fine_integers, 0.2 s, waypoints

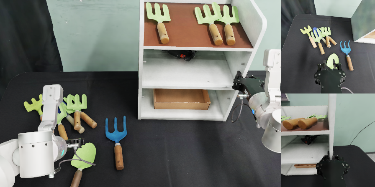R 553 -149 216, 98 -5 -21, -5 -100 0, 11. L 400 370 96, 61 -1 -79, 7 -100 6, 34. Camera 0 197 719, 69 -5 -72, -4 -100 3
55319,-14947,21621,24194,-532,19516,1115,40046,36952,9602,29387,1309,9971,3350

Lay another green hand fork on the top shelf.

55319,-14947,21622,24200,-542,19537,0,43718,37161,10823,29604,1536,9767,3456
